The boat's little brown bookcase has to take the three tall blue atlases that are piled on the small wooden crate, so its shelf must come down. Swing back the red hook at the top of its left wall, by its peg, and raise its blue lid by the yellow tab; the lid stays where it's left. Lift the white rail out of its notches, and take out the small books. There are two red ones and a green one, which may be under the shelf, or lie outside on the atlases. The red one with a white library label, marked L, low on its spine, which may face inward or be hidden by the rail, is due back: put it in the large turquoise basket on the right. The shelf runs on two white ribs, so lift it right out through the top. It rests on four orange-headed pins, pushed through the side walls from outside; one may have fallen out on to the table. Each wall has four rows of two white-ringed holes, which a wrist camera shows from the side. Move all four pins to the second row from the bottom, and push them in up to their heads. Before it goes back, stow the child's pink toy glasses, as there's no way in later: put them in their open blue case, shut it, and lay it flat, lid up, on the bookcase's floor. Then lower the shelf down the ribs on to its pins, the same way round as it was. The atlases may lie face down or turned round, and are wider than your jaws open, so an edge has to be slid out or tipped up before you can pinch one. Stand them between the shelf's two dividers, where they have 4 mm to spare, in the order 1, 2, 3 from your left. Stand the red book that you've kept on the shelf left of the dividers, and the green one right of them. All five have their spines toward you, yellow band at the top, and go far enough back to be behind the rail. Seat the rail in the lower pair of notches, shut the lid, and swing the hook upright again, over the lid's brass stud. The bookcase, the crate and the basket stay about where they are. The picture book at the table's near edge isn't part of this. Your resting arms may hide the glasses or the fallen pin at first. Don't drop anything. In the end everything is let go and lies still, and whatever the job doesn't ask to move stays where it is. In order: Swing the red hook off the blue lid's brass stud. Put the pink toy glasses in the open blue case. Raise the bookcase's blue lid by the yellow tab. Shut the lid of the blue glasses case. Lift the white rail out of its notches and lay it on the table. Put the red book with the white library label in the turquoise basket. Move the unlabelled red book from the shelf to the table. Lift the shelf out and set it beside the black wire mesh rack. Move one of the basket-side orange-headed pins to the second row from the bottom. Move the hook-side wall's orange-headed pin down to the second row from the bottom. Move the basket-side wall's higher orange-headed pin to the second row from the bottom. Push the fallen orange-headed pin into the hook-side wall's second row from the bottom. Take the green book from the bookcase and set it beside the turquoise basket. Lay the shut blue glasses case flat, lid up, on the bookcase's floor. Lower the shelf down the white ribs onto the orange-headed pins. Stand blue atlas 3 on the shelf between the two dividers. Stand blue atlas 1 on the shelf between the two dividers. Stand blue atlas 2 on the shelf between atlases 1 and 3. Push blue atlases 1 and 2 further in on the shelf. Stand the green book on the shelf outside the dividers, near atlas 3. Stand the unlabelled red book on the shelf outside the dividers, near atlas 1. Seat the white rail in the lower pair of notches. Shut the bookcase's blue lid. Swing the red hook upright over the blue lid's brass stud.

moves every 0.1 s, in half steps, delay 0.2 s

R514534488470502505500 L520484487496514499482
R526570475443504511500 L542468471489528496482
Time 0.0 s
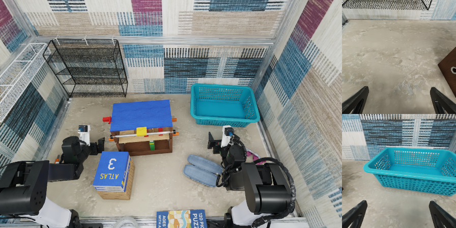C550 R553689380490516598600502510092 L403703380506548587600498495087

R548568456422510517488 L568420455493544495460
R563566439409516523488 L584380446499554496460
R573552423397522525484 L594350444508560497460
R574548409389526526490 L596346442508562499466
R577548402380528524489 L593362448508560501473
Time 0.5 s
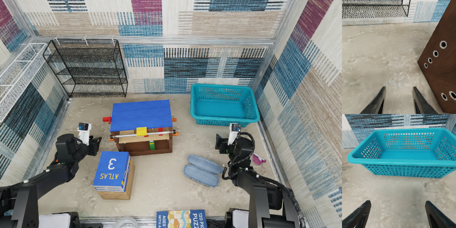C550 R566690376498550586599511496073 L415681373528544585595497470019

R578544396378528522493 L584374458508554501489
R577538400383524517500 L563414474506540501500
R571532399390520512500 L544442487504528501500
R561522411408514509500 L527470492502518502500
R553508429424510504500 L517482495502512502500
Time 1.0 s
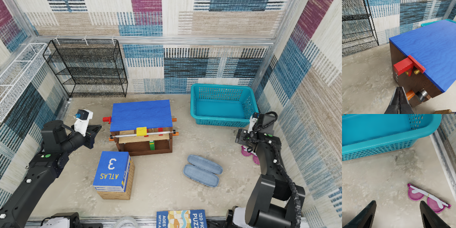C550 R586690370505590543595509469064 L426661370548539578585500448000

R536506448446506503500 L512486498502508502500
R523504464462502502500 L510486498504506501500
R505504467474500502500 L508482499504506501500
R499504470482500503500 L508482501506506501500
R497504472486500502500 L506482501504506501500
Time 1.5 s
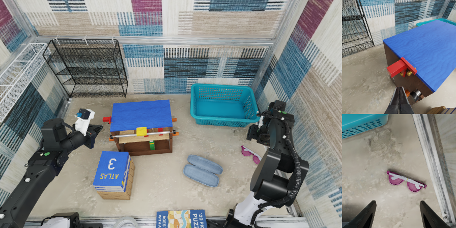C550 R593689367506597522593502464064 L427661369550540577584499446000

R496504474488498502500 L504488501
R498504478490498502500 L502494500
R499504480490498502500
R497502482492500501500
R498502488
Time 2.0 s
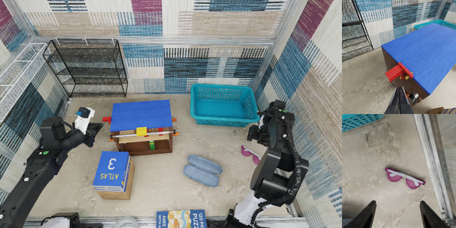C550 R593690365506598519593501464064 L428658369552538576582501443000

R499500494
hold
hold
hold
hold
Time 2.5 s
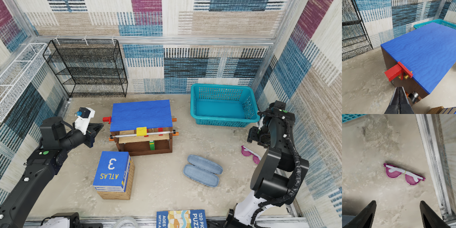C550 R593690363505599516593501464064 L428659369552539576582501443000

hold
R502502502498476498500 L508498523502498500500
R504506501493452495500 L515494544
R507512503489422492500 L512492561
R504520501484402490500 L499484567508496499500
R506524501482388491500 L492486560510494498500
R506524501482380491500 L491494554508494499500
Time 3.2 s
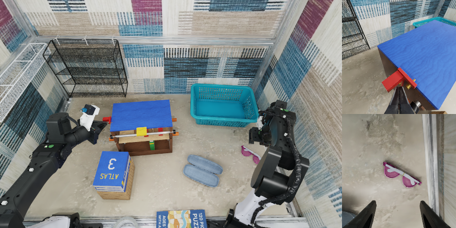C550 R594691364505599514600496492064 L430661376553541574581499442000

R508524501483378493500 L494492537508496499500
R508526501483376495500 L494488523506496499500
R508530501483380495500 L491474497506496499500
R508534501481386497500 L487466480506496499500
R506538501484404499500 L484462474506496499500
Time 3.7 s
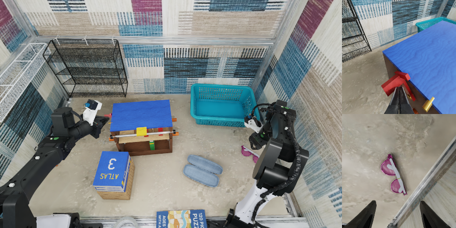C550 R598695365503600507580494560064 L430662381553541574581499442000

R507542503488420500500 L484460474506496499500
R501548494490452502500 L489474484
R496552488492476503500 L492486491
R492542487492490503500 L495490495
R492532487492496503500 L493488495
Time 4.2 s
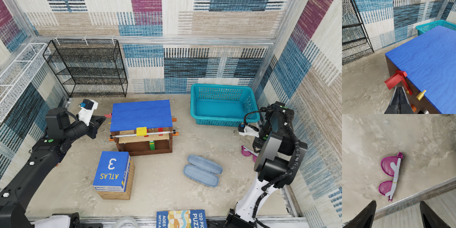C550 R601702366502600502548498588064 L429658378553540575582500443000

R494522491494498503500 L495486497
R492516489 L495486497
R492516489494498503500 L495486497
R492516487494498503500 L498488498
R492514487494498503500 L498492498
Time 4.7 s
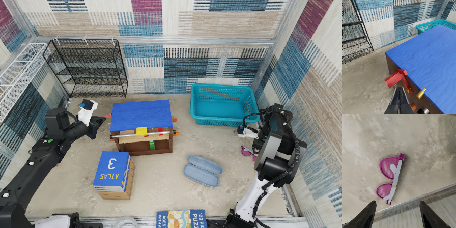C550 R600704366501600501546498589064 L428658377552540575582500443000

R492510491
R495506497
hold
hold
hold
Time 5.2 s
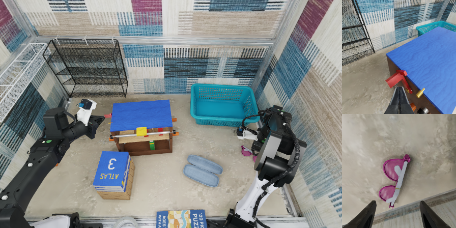C550 R600706364500600499546501589064 L428657377552539576582501443000

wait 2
R496520503506510497500 L507496483500496498500
R495538505510518496500 L514492463500492498500
R491554495504516499500 L538484435507490495500
R493552497502510500500 L557492416509488494500
R499530508504506497500 L580518416509492492500
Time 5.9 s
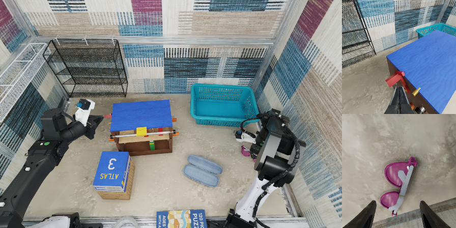C550 R598713361499600497549503587064 L432651370552534578583503444000

R500516510 L586530429513492490500
R502502510 L598564456506494489500
R502496510 L605586473502494489500
R499496506502504500460 L601578496501494492500
R499496504502504500460 L595558509503494493500
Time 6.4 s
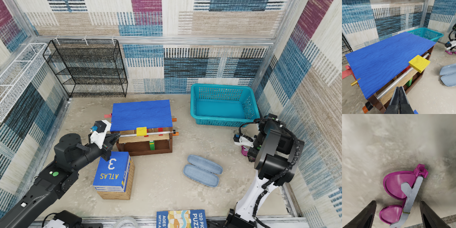C550 R598717362500600498550501587055 L456662352561531573576502435000

R499496504502504500460 L568516519507492493500
R499496504502502500460 L548490521511492490500
R500496502502502500460 L523478519511492490500
R500496502500500500460 L511476516509492490500
R498460500502502500490 L504480513507492493500
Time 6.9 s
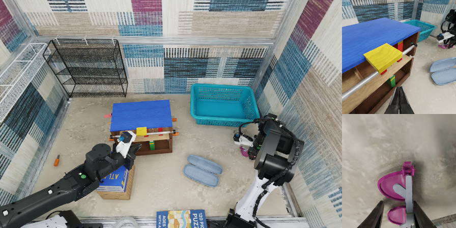C550 R598717362500600499552501586041 L468669352562531572575501434000

R496422501502504500490 L504488512505494495500
R460402476502508500490 L506490509505494495500
R424392454504510499490 L505492507503496495500
R383404426502510502490 L505494505
R364422413501510504490 L501496506
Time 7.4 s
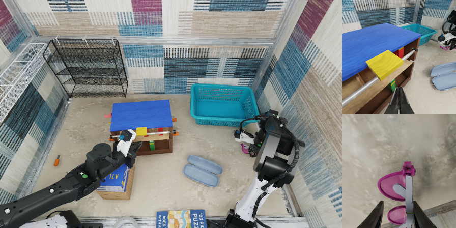C550 R591704360502600502554497584041 L469667353561528574577501436000

R362438409499510504490 L501496504
R364446413500510502490
R367456418504508501490
R370466422508508499490
R367490430510502498490
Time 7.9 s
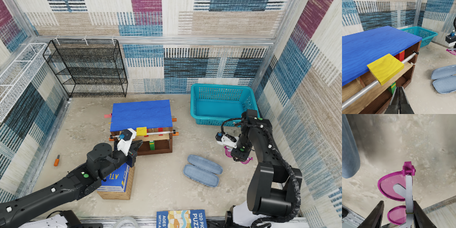C550 R562692345501600507551494586041 L469666354561527574577500436000

R365508443512498498490
R383544464506496497490
R401568490503498495490
R434562507501500496490
R457550511501500496490
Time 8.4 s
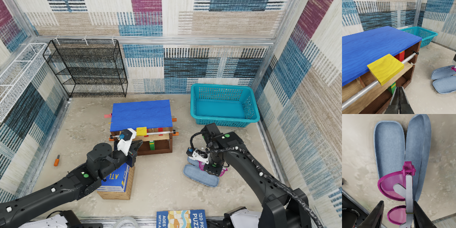C550 R537696333502600507540493591041 L469666354561527574577500436000

R476522514506502499490
R488508512508502501490
R498502511506502501490
R499502508
R501500506
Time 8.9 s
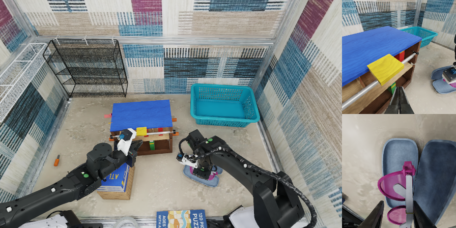C550 R532702334504600507540492591041 L469666354561527574577500436000

R501500506
R501500504
hold
hold
hold
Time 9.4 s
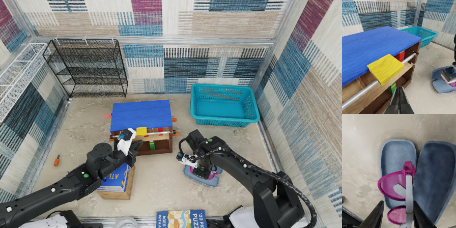C550 R532703334504600508540491591041 L469666354561527574577500436000

hold
R495518507502502502490 L497500521
R488538514505504503490 L493496542498500502500
R490552514504504501490 L489478544497500505500
R490556512 L487460534497498505500
R493548507502502500490 L489426520502500502500
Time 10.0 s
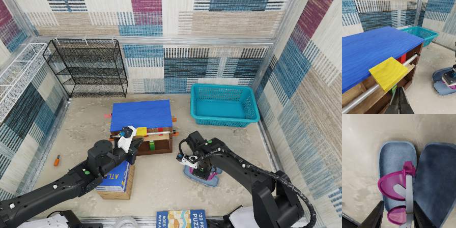C550 R532708335504600508541491591041 L469666358561531573577499436000

R496538503500502500490 L485390523510496496500
R497524505 L488366536515496493500
R497512505 L489358544517496493500
R497506505 L487360559517496493500
R498504502 L487380569512496496500
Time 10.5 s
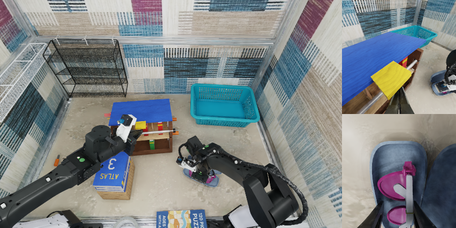C550 R531714335504600509542490590041 L469646363563529572575498434000

R498506500 L487410579506498499500
R498504498 L485420581506500501500
R500504498 L484430590506500501500
L483434594508500499500
L482444602508500499500
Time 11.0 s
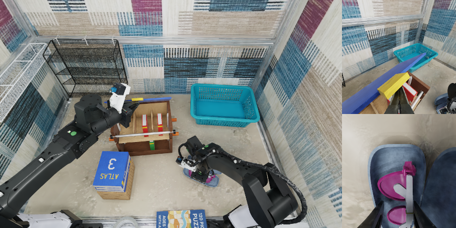C550 R531714335504600509542490590041 L467627378563524574576498435000

L481452608510500498500
L479464609510498498500
L479472607512498498500
L487484583510498500500
L494492564508498501500
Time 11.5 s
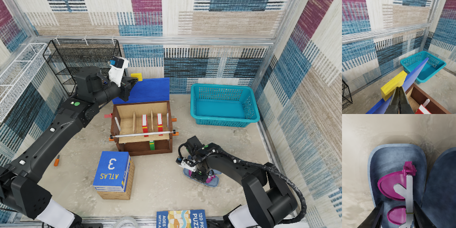C550 R531714335505600508542491590041 L465619401563520575577498436000

L498496535506498501500
L497496519506498501500
L481496495
L469492481
L470494480
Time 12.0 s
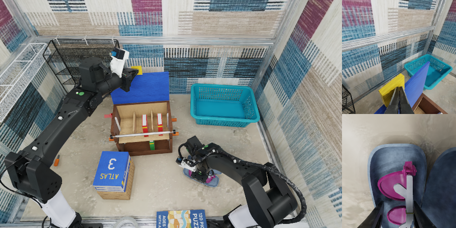C550 R531714335505600508542491590041 L465619406563520575577499436000

L475488482506498501500
L487480484508500501500
L492486487506502501500
L492488489506502501500
L492488489506502501500
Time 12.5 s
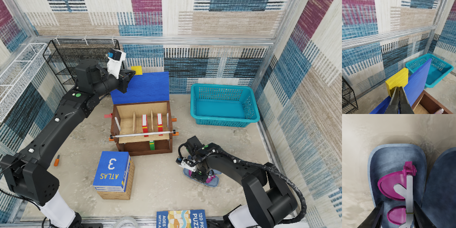C550 R531714335505600508542491590041 L462619405562520576578498437000

L492488491506500501500
L495488493
L498492498
hold
hold
